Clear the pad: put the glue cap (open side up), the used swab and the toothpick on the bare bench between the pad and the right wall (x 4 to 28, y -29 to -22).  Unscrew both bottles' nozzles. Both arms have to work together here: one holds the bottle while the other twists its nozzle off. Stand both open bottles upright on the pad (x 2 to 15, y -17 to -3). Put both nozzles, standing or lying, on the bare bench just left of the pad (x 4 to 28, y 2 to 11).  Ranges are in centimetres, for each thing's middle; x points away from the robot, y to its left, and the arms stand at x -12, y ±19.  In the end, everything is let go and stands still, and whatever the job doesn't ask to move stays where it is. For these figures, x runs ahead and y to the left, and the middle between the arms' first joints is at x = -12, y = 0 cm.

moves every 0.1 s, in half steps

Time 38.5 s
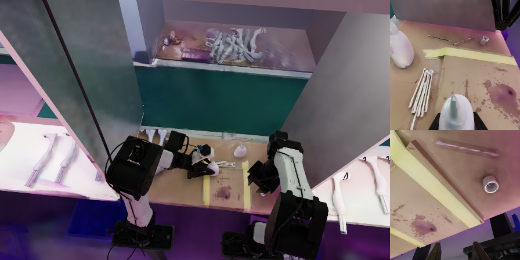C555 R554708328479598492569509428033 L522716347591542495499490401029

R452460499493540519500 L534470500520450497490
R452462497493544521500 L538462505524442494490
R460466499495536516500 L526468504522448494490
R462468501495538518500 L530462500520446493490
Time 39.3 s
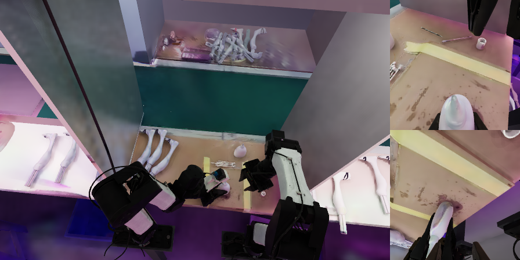C555 R545703328462592496540513409033 L531719330584548525531496405029

R478482500493534517500 L513474517519448487490
R480486497493538519500 L508484522517458487490
R480492495491538519500 L496494532513464487490
R482494495493536519500 L492500533511470489490
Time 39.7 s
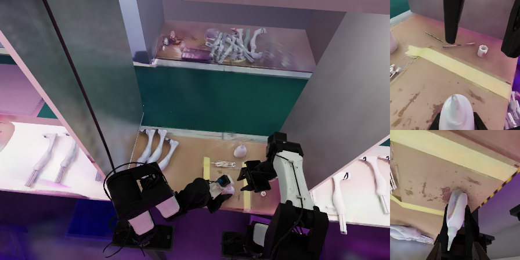C555 R542702327454589500523512403033 L534719328583543536540498409029

R482492499493540521500 L486500527510476493490
R482492503494546523500 L484500523508480497490
R482494503492550525500 L479500522506482500490
R480494505492550527500 L481500521506484500490
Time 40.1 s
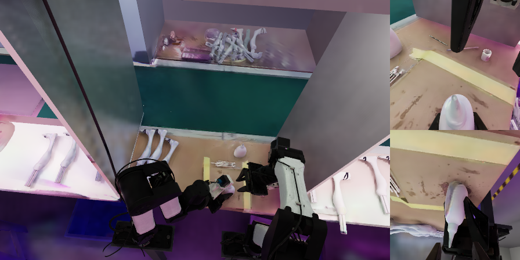C555 R540703327446584507501509400033 L534719329583540539543498410029

R480494507492552529500 L481500519504484502490
R478494508492552529500 L481500519504484502490
R478492508492552529500 L483500517504486502490
R481492509492552529500 L487500515504488502490
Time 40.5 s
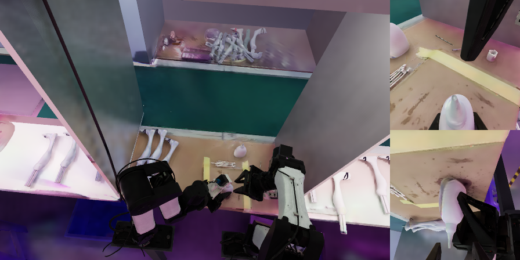C555 R538704326439578517476503403033 L533719331581540543547500412029

R487490509494540523500 L493500511502492502490
R491490511495526514500 L496500504
R495490510499514508500
R496492506500508506500
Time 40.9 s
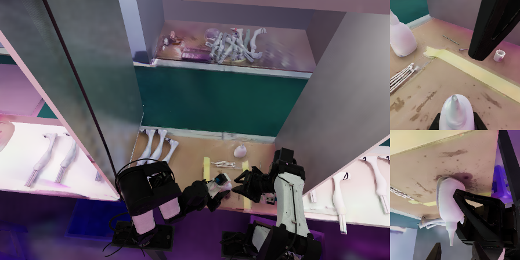C555 R537703327437574523464499407033 L532719332579540546550501413029

R496494504500504504500
R496494502
R496494500
R498496500
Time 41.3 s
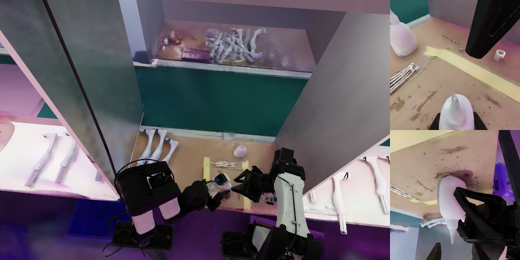C555 R537703327437573524463498407033 L532719332579540546550501413029

hold
hold
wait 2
R491508509
R481514515
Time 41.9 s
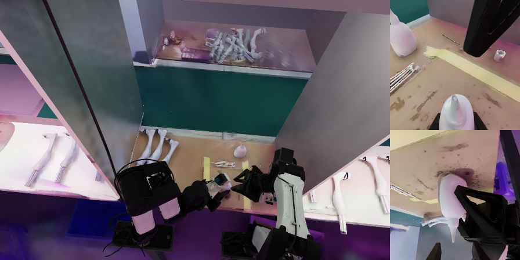C555 R536703327436573524463498407033 L532719332579540546550501413029

R483514515
R487518517
R491518517
R489520515
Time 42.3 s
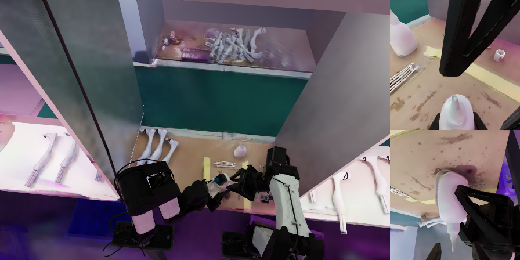C555 R533705329435573524463498407033 L532719332579540546550501413029

R495516512
R497516512
R497518510
R493520509
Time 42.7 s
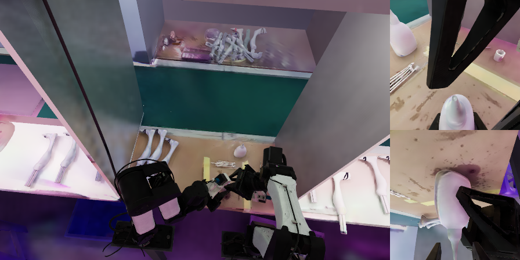C555 R531706330435572524463498407033 L532719332579540546550501413029

R495520508
R499516508
R505512508
R507508508
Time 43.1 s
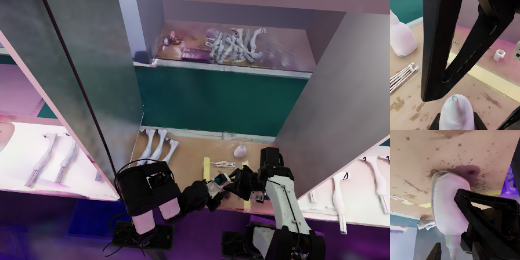C555 R530707330435572524463497407033 L532719332579540546550501413029

R506508504
R506508504
R506508504
R504508504
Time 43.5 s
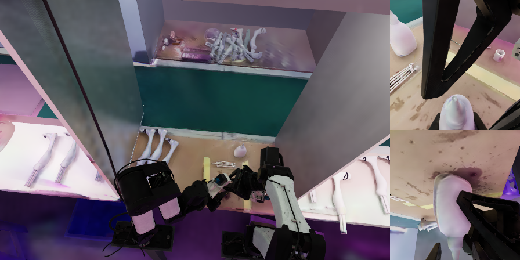C555 R530708331436573524462497407033 L532719332579540546550501413029

R502506502
hold
hold
hold
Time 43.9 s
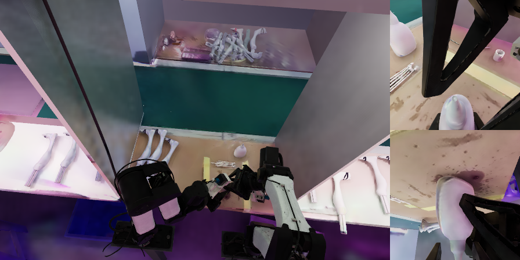C555 R531709331437574524462498407033 L532719332579540546550501413029

hold
hold
R500498498500500502467
R500498500500500502467
R500498500500500500486
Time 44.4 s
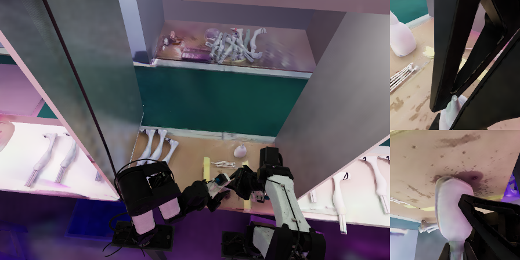C555 R530709331437574524462497407014 L532719332579540546550501413029

R500498500500500500486
R500498500500500500486
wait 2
R500498502502490500490 L500500500500504500490
R500498502502480500490 L500500500500506500490
R500498502502466502490 L500500500500512500490
R498496500504454502490 L502500496502518500490
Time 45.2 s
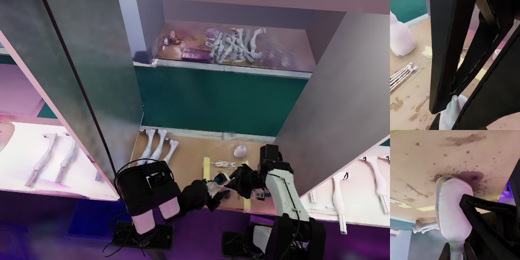C555 R530709331434573517471495405014 L532719332580540544548499412029

R500496500506446500490 L504500496502520500490
R500498496508442499490 L504500494504522502490
R500498496508440499490 L504500494504522502490
R502498496510440499490 L505500492504524502490
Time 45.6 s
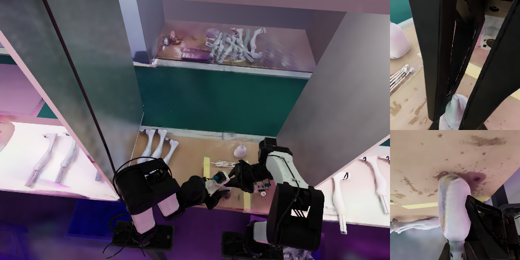C555 R530709331431572499496494400014 L532719332583540538542499409029

R504498498510440497490 L505500492504524502490
R504498498510438497490 L505500490504524502490
R504498498508438497490 L505500490504524500490
R504498496508440499490 L505500490504526500490
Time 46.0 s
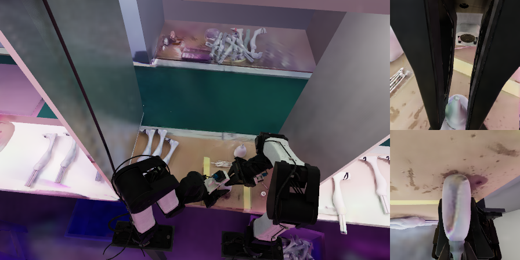C555 R530709332433572483520495402014 L532719333586540532536499407029

R504498496508440499490 L503500490504526500490
R504498498508440499490 L505500488504526500490
R504498496506440500490 L505500488504526500490
R504498496504440502490 L505500488504524500490
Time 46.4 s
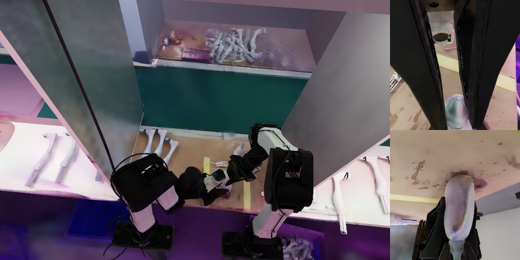C555 R530709332441573464549497413014 L532719333588540524527498404029

R504494496504448502490 L505500488504524500490
R504492498502456502490 L505500488504522500490
R504488498502470502490 L505500488504518500490
R502482498500482502490 L503500488502514500490
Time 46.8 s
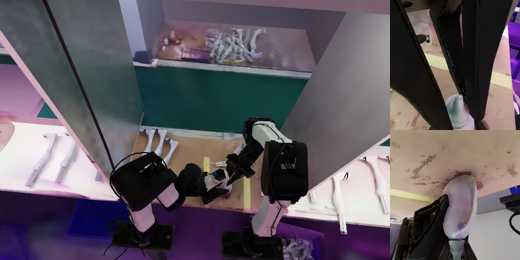C555 R531708331450573454565497424014 L532719332590540518521499402029

R500482500500490502490 L503500490502510500490
R498478502502494502490 L501500492502508500490
R498476504 L502500494504506498490
R496478506 L500500496
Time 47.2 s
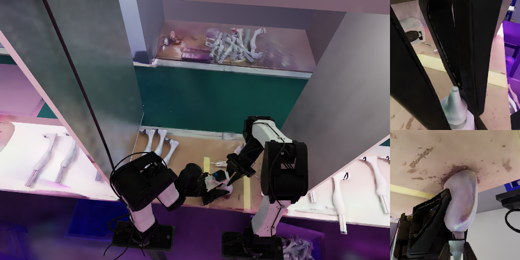C555 R531706331451573453567497426014 L533719331590540515517499401029

R496482506
R498486500 L498500504
R498488496 L498500506
R498486498 L499498508
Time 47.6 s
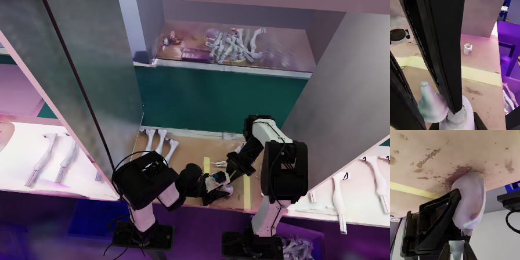C555 R531706332451573453567498426014 L533719330591540513514499401029

R498488496 L497498508
R498488496 L497500508
R497490492 L499500508
R498492494 L499498508
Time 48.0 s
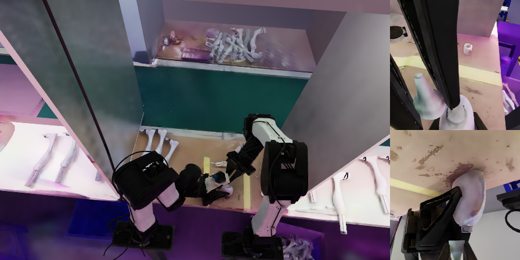C555 R531705332451573453568498427014 L533719330591539513514499401029

R498494496 L500498506
L500498506
L500498506
L500500504
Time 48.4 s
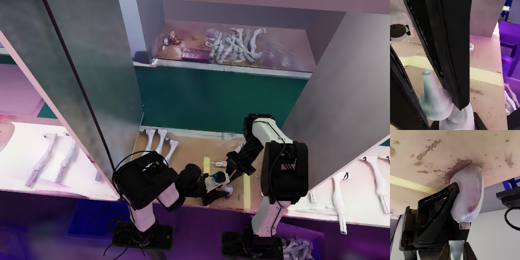C555 R531704332451573453568498427014 L533719330591539514515500401029

hold
hold
hold
hold
L500498500498500500522
